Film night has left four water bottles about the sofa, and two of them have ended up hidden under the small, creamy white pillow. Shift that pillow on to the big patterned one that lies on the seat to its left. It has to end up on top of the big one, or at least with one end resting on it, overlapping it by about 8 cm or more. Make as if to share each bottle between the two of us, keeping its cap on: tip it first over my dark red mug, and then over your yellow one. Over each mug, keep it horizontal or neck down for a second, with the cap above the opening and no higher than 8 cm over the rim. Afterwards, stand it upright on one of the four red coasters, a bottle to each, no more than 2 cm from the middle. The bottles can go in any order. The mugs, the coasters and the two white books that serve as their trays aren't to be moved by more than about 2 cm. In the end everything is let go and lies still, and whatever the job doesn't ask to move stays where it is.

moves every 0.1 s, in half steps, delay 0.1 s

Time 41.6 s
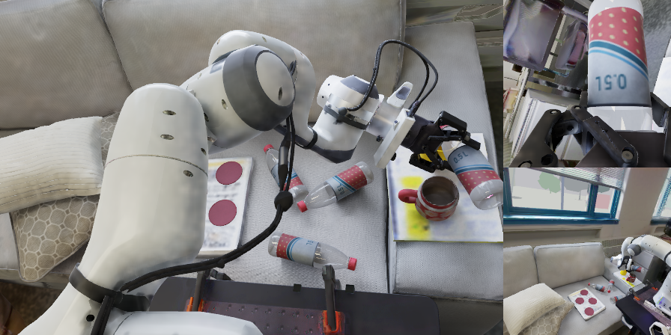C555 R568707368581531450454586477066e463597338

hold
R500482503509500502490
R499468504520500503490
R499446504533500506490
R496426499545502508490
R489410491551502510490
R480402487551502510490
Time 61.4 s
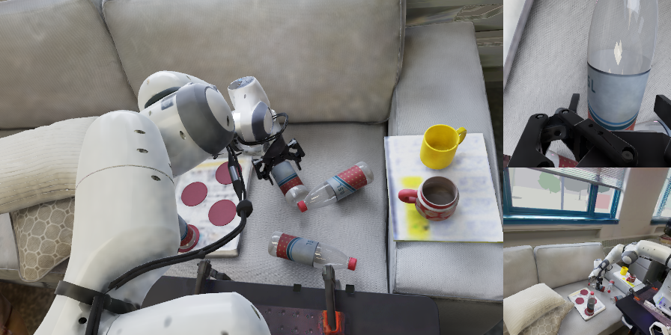C555 R459759402511596476592499540084e438609337

R497528507
R498528506
R498528506
R498526506
R498520506
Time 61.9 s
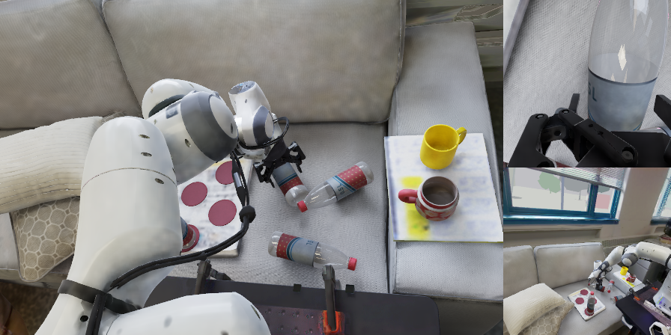C555 R459763402512596476591499541084e438613336

R497514507
R497510507
R497508507
R497508507
R496508505
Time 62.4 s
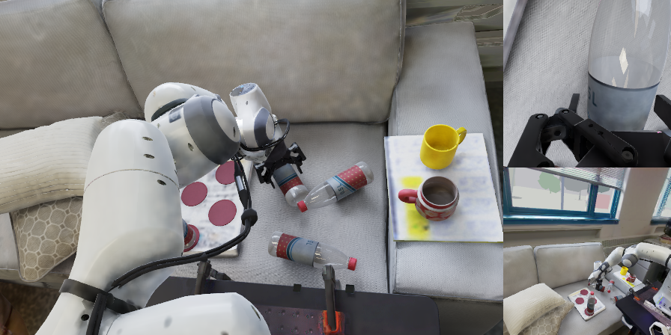C555 R459764402512597477591499541084e439615336

R499506502
R498504499
hold
R497498498
R497496498
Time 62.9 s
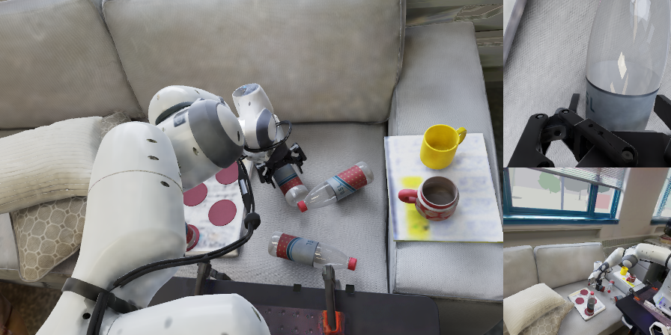C555 R459765403510597477591500541084e440616335

R497496498
R498496499
R498498499
hold
hold
R498496499500500500460
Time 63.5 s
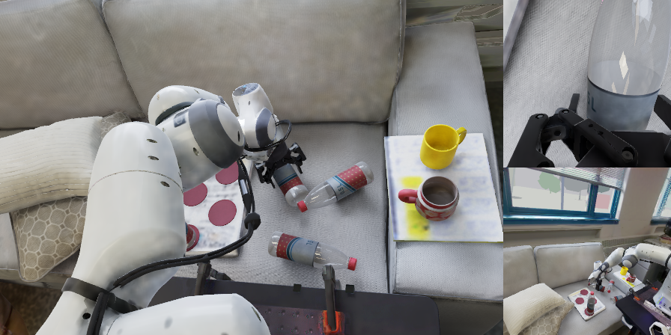C555 R458765403510597477591500541084e440616335

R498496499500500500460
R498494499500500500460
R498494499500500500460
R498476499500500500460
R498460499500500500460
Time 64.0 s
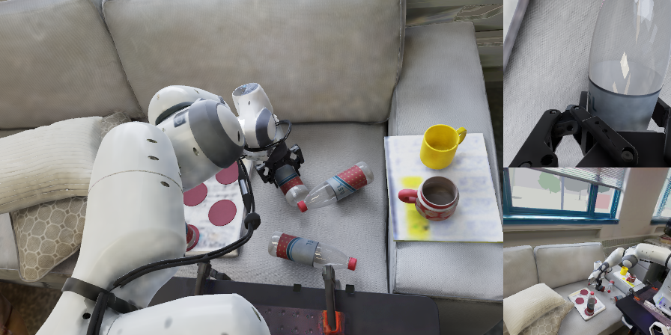C555 R458765403510597477591500541067e439615336

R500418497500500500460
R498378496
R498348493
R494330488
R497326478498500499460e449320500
